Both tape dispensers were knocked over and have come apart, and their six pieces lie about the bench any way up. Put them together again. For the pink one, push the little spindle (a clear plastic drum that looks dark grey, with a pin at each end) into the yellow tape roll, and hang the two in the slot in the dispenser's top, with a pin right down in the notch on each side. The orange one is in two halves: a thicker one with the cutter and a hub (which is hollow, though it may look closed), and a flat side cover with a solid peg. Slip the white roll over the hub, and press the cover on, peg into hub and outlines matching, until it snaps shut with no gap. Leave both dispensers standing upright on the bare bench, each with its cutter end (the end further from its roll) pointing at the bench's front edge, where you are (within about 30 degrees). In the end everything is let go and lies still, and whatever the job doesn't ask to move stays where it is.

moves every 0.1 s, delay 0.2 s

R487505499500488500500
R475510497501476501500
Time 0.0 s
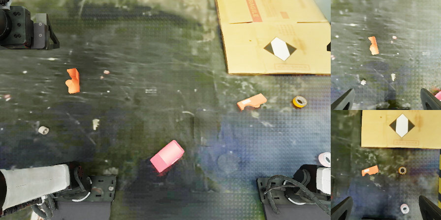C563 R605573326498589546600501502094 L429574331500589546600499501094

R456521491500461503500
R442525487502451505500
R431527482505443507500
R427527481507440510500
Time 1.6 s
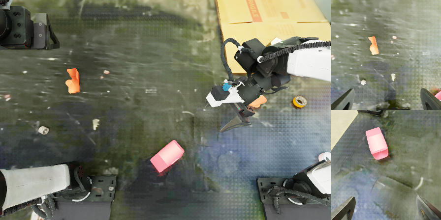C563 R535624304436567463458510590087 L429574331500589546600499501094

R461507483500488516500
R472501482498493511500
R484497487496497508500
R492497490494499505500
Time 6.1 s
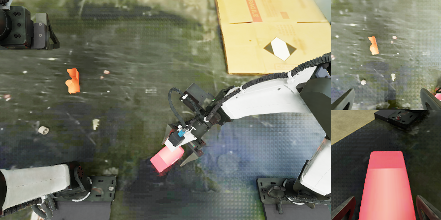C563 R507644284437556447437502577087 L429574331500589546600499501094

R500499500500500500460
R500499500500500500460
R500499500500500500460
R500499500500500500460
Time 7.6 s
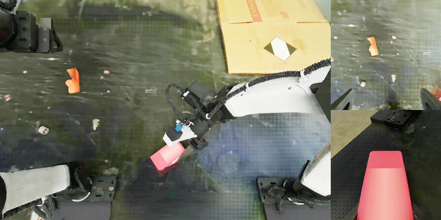C563 R508639285437558448448517583051 L431577332501588548600501497094

R501453523442545477490 L581503494534544501492
R499451523442543480490 L586504495536547499495
R498448525444541483490 L588502496537548497500
R498447526446538486490 L587501494537547495500
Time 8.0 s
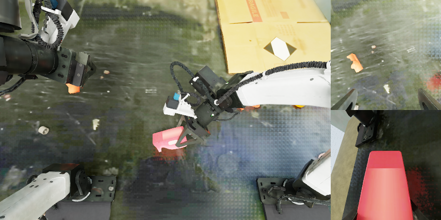C563 R510633293430555454500564577051 L452585326520576561591508460087

R499446527447536488490 L587501491537546493500
R499446527446534489490 L580504487532541492500
R500446526446533490490 L571506486527536491500
R500445526445532490490 L553501489521527492500
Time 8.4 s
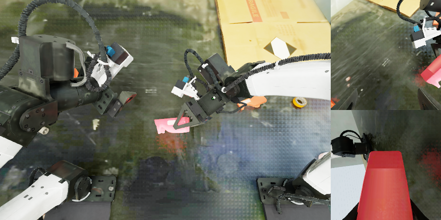C563 R511626301423549459542587526051 L478597320552561560562521425086

R501445525445531491490 L540498492516520493500
R502444527446528493490 L526489497512513493500
R503444527447527494490 L517486499509509494500
R503447525453523497490 L511484500507506495500
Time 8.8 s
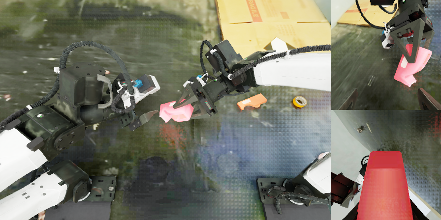C563 R512619310417543465555574462051 L493605315568552552542530414086

R503451522459519498490 L509486499506505495500
R502456516470513501490 L508488499505505496500
R501460513480508504490 L508489498504505496500
R501467507489504506490 L507491498503504497500
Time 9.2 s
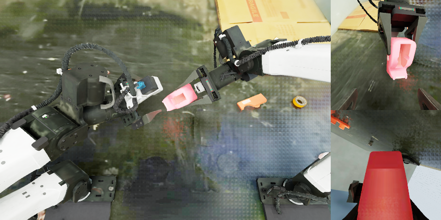C563 R513611318412538470545542421051 L495604315571548552541532414086

R501472503494501506490 L504495498502502498500
R500474501498500507490 L503497499
R500474501500499508490
R500474502502498508490
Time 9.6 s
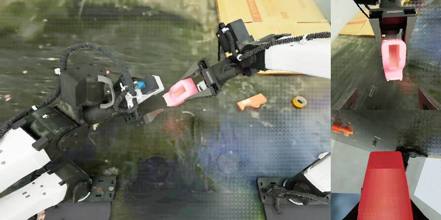C563 R514608320411536471540529413051 L496602315574545551539534414086

R500474502503498508490
R500476502503498508490
R500482500503498506490
R500488498502499504490
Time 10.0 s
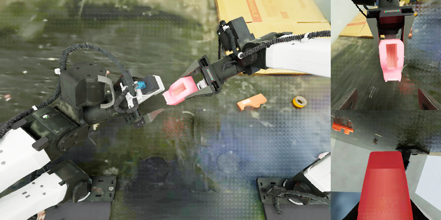C563 R513606321410533471539529413051 L497601315574544551538534414086

R500493499502499502490
R500497500
hold
hold
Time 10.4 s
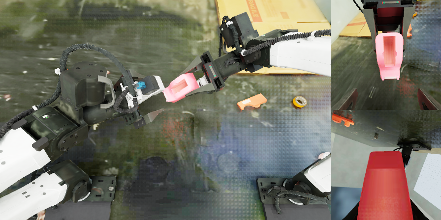C563 R513602321409530470539531413051 L497601315574544551538534414086

R500502501
R500502501
R500502501
R500503500
R500503500
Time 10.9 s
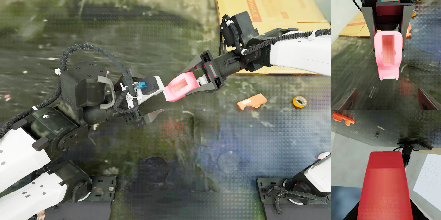C563 R513601321409529470539532414051 L497602315574544551538534414086

R500503500
R500503500
R500503500
R500503500
R500503500
R500503500
R500502500
R500502500 L507499506502498498500
R500502500 L515498513504496495500
R500502500 L522502516503496495500
R500502500 L523504519502496495500
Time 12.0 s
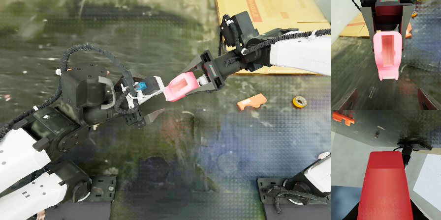C563 R513601321409529470539532414051 L498602315574544551538535414086

R500502500 L521504519502496495500
R500502500 L518502518502496495500
R500502500 L513495514503497495500
L511495513502497496500
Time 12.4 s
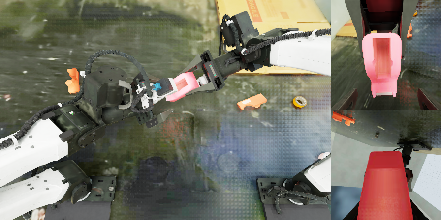C563 R513601321409530470539532414051 L504607318574544551539534414086

L510496512502498496500
L511498512501498497500
L510496510501498497500
L509495509501499497500
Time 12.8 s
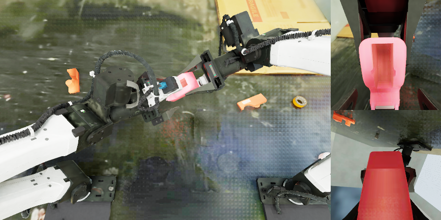C563 R513601321409530470539532414051 L507609320574543552540534415086

L509493510502499497500
L509495510501499497500
L510495510501499497500
L509492509501499497500
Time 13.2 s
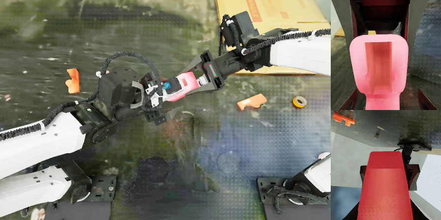C563 R513601321409530470539532414051 L509611321574544551539534414086

L507489508502499497500
L506486508502498496500
L506486508502498496500
L506486508502498496500
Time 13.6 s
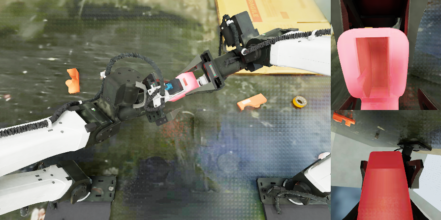C563 R513601321409530470539532414051 L510613321573545551539533414086

L506486508502499496500
L505488507502499497500
L504492505
L501497503
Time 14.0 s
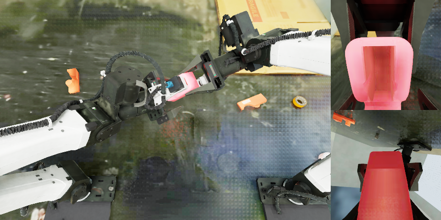C563 R513601321409530470539532414051 L511611322574543552540533415086

hold
hold
hold
L500500500500500500460
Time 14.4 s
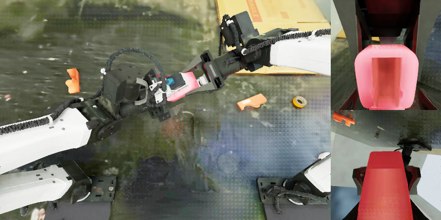C563 R513601321409530470539532414051 L511609323574542552541533415086

L500500500500500500460
L500500500500500500460
L500500500500500500460
L500500500500500500460
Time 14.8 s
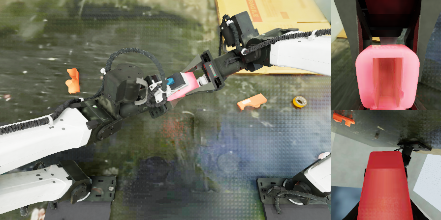C563 R513601321409530470539532414051 L511609323574542553541534415051

L500500500500500500460
hold
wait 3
R500501500500500500525
R500501500500500500525
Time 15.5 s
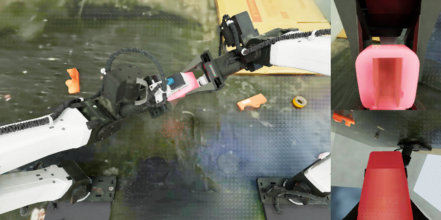C563 R513601321409530470539532414051 L511609323574542553541534415051

R500501500500500500523
L500498500
L500496500
L500496500
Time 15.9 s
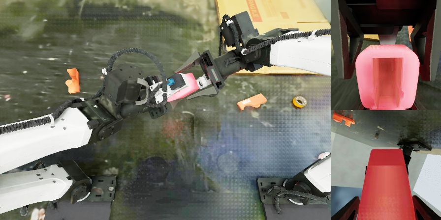C563 R513601321409530470539532414076 L511610323574543552541533415051

L500496500
L500496500
L500497500
R505499502 L500497500
R510497503 L500497500
R518495506500500499500 L500497500
R524491508500500498500 L500497500
R527488509 L500497500
R528488507 L500497500
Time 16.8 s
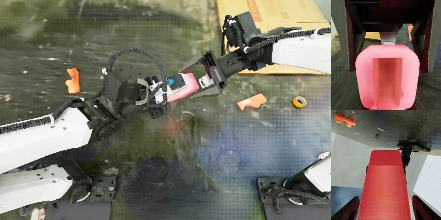C563 R516601322409531471538533414076 L511611323574543552541533415051

R530489504498498500500 L491512498489493502490
R531488502497498501500 L481528496477487505490
R525475499496498501500 L471536497466478507490
R518461495496498502500 L465538499460472508490
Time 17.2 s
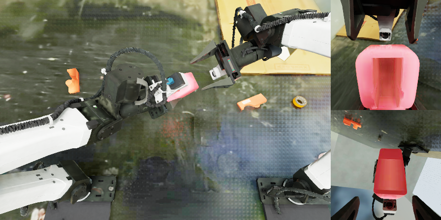C563 R525598327409532473538535415076 L510611323572544553543530415051

R509458493496498502500 L461534502459465509490
R506464491495498501500 L457535503458460510490
R504479492494499500500 L454542501457457513490
R504488493494500500500 L451548499457455515490
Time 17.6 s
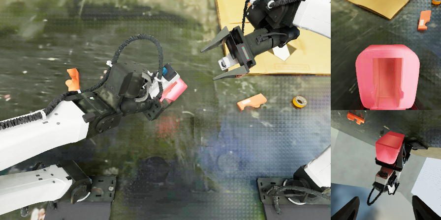C563 R529589328409531472539538416076 L503617324557564551563505423051

R503494496494500500500 L450549497460454517490
R503495497495500500500 L451546497463454518490
R503495498496500500500 L456541497469459518490
R503495499496500500500 L460537497473464518490
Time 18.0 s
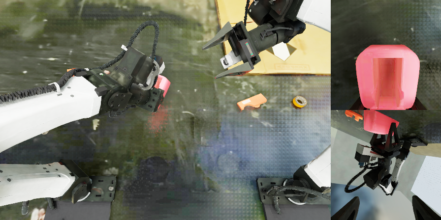C563 R530586327409531471539536416076 L493626328531585543589489457051

R502495499497501500500 L466530494479473516490
R501497499 L471524492483480514490
R501498499 L475518488487488512490
R501498499 L479514487489493510490
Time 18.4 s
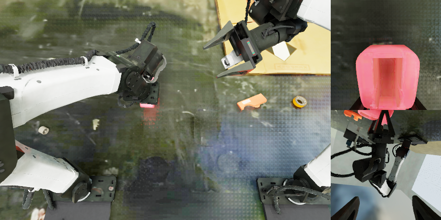C563 R530585327409530470539534415076 L486634332511594532599492490051

L481513487490496510490
L482513487490497510490
L482512488491498509490
L482513488491498509490
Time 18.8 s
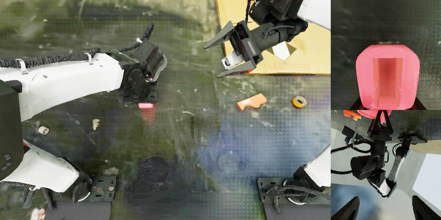C563 R531585327409530470539533414076 L485635332507595529600493496051

L483511487492499509490
L487508488493499507490
L492504490495500505490
L495502494497500503490
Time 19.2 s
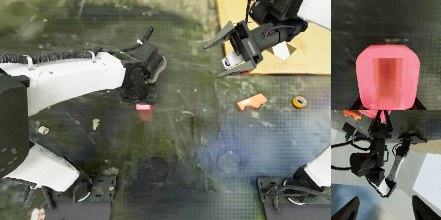C563 R531585327409530470539533414076 L482637331502597525600498498051

L498501496
L499501498
hold
hold
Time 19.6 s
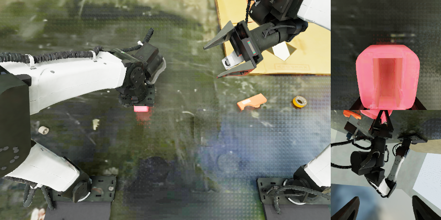C563 R531585327409530470539532414076 L481638329499597523600501498051

hold
L501506500
L501511500500501498490
L501515500
L501516499
L501517498
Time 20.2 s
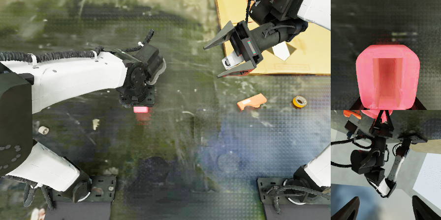C563 R531585327409530470539532414076 L480639329498598522600502498051

L500515498
L501514499500501497490
L501515499500501497490
L501516498500501497490
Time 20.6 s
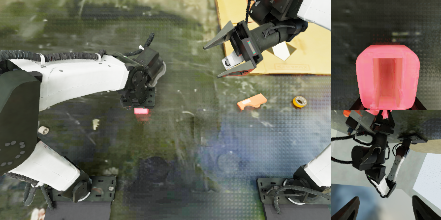C563 R531585327409530470539532414076 L480642329498598522600502498051

L501514497499501497490
L501510497499501497537
L502507498500501497537
L501507497499501497531
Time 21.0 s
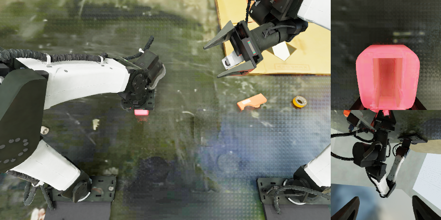C563 R531585327409530470539533414076 L480644329499597522600502499053

L500507495499501498500
L500508494498502498500
L500507494498502498500
L501504496
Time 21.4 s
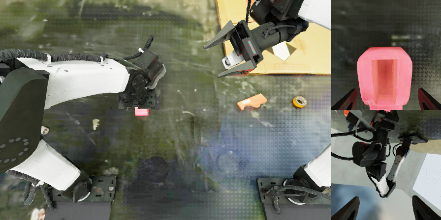C563 R531585327409530470539533414076 L481645330499597524600501499087

L501502498
L502500498
hold
hold
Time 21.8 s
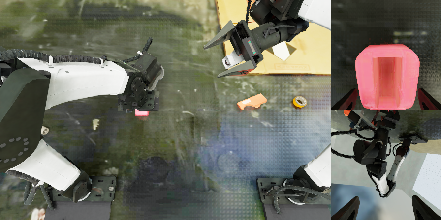C563 R531585327409530470539533414076 L480646329501597523600500499087

hold
hold
R513514502505501491500 L499489497
R526528504511502481500 L499479495
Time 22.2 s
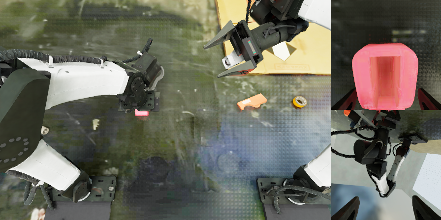C563 R531585327409530470539533414076 L480646329501597522600499498087

R548541506516505470500 L499462492
R564549506519507462500 L499449489
R577554508520509457500 L499437491
R584556510520509453500 L499433490
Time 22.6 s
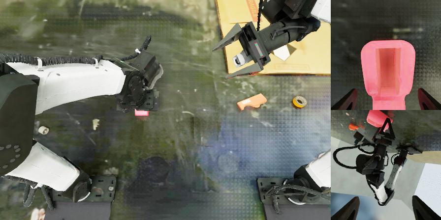C563 R539589328414545478540535415076 L480641328502597523600499498087

R587557512519508451500 L498445489497499502500
R589556514518508449500 L497459488496499503500
R591554515517508448500 L495477488496498503500
R594551516516508447500 L496487489496498503500
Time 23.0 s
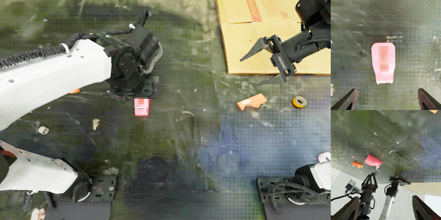C563 R562601330437578500543534416076 L481623329504596526600497497087

R596547518515509446500 L498491492498498502500
R597543519515510446500 L500490495
R595541517513511447500 L502490498
R594538515511511448500 L502489499
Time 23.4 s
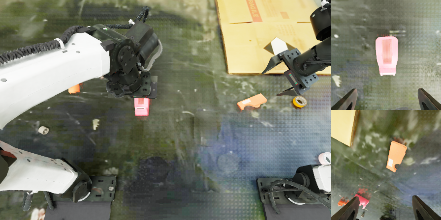C563 R586616331478596515548524415076 L480621326501598522600499497087

R584535510508511453500 L502491499
R576533505505510458500 L500494499
R559526502502508467500 L499497499
R546522500499506474500 L499498500
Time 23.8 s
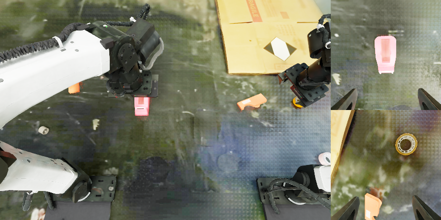C563 R608630331519596521546511412076 L480619326502598522600499498087

R531515501498504481500
R522511500497502485500 L500499502
R517508499497501488500
R514508498496501490500
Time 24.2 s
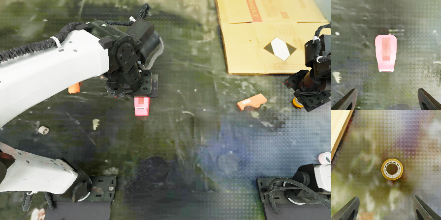C563 R618635331537590522542505409076 L480619325501598522600499499087

R513509496495501491500
R512510495495501491500
R510508495495500492500
R508503496497500494500
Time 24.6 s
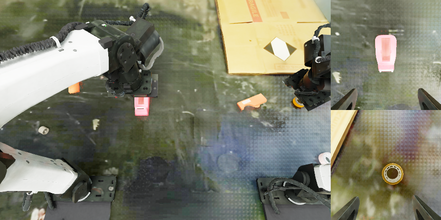C563 R620635332540589522542504409076 L480618325502598522600499499087

R505499499499500496500
R503499500
hold
hold
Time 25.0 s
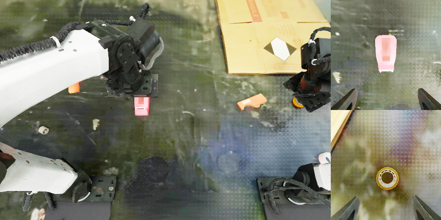C563 R622636331545587519542499409076 L480618325501598522600499499087

hold
hold
R504506504501500501500
R509510508502499501500
R509510508
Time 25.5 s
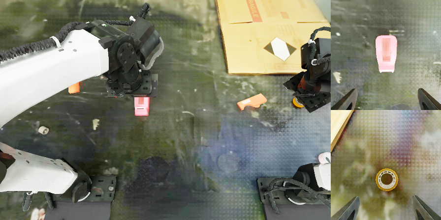C563 R622636331546587519542498409076 L480618325501597522600499499087

R508510507
R506510507503499501500
R505511507502499502500
R504510506
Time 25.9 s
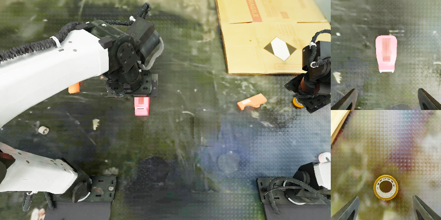C563 R626640332547586519541498409076 L480618325501597522600499499087

R503508506502499502500
R502508504502500503500
R501509503501500503500
R501510502500500503500
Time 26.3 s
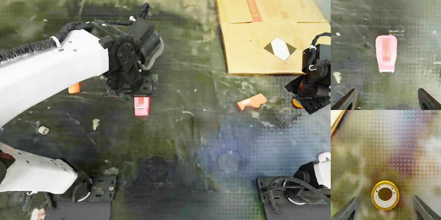C563 R628643332547586519541497409076 L480618325501597522600499499087

R500508503501499503500
R499505502501499503500
R499502503502500503500
R498501503502500503500
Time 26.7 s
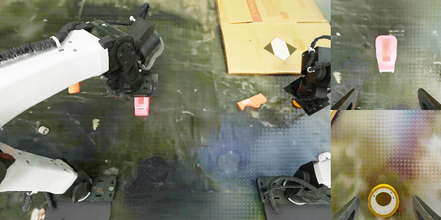C563 R629645332547586518541496409076 L480618325501597522600499499087

R498501503501500503500
R497502503501500504500
R497501503501500503500
R498500503
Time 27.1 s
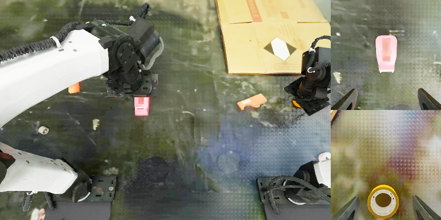C563 R629645332547586518541497409076 L480618325501597522600499499087

R498499503
R499499502
R500499502
R501498502
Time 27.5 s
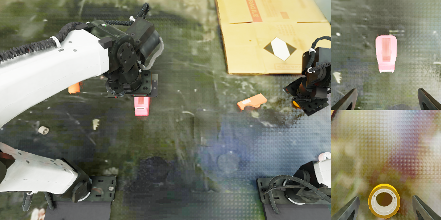C563 R628646332545587519542498409076 L480618325501597522600499499087

R501498502
R501498502
R501498502
R501498502
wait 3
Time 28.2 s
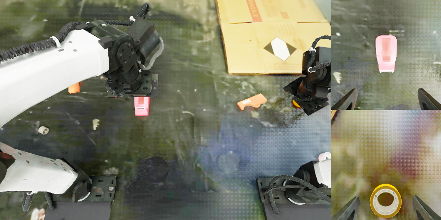C563 R628646333545587519542499409076 L480618325501597522600499499087

hold
R500501499500500500460
R500500499500500500460
R500500499500500500460
